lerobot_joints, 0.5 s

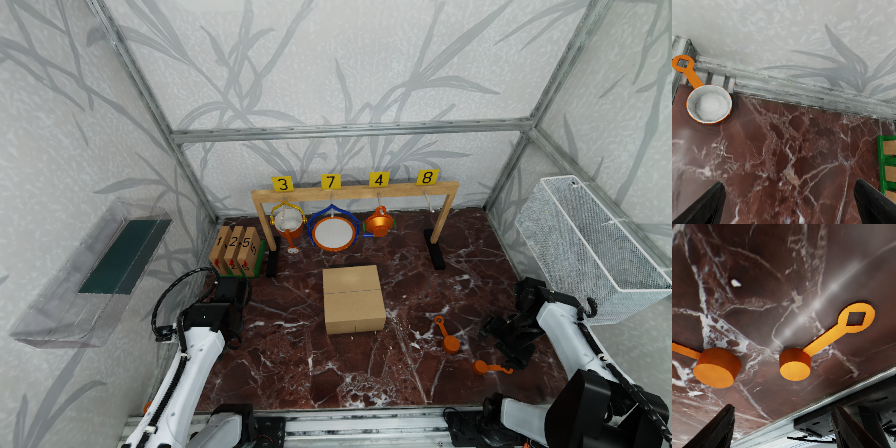R joints -22 75 48 -72 -8 29, 157 -343 78, -10 21 -97, -78 -62 -5, 65. L joints -1 64 50 -65 -42 -99, 200 411 157, 16 66 -74, 95 10 29, 90. Camera -54 50 869, 65 1 -76, -2 -100 -3
{"right_j1.pos": -22.1, "right_j2.pos": 75.2, "right_j3.pos": 48.4, "right_j4.pos": -72.2, "right_j5.pos": -8.4, "right_j6.pos": 28.6, "right_grip.pos": 71, "left_j1.pos": -0.9, "left_j2.pos": 64.0, "left_j3.pos": 50.4, "left_j4.pos": -65.2, "left_j5.pos": -41.6, "left_j6.pos": -99.2, "left_grip.pos": 99}

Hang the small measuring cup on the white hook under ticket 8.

{"right_j1.pos": -22.0, "right_j2.pos": 76.5, "right_j3.pos": 48.2, "right_j4.pos": -73.2, "right_j5.pos": -7.3, "right_j6.pos": 29.4, "right_grip.pos": 72, "left_j1.pos": 19.5, "left_j2.pos": 64.8, "left_j3.pos": 42.6, "left_j4.pos": -59.3, "left_j5.pos": -33.7, "left_j6.pos": -86.6, "left_grip.pos": 99}
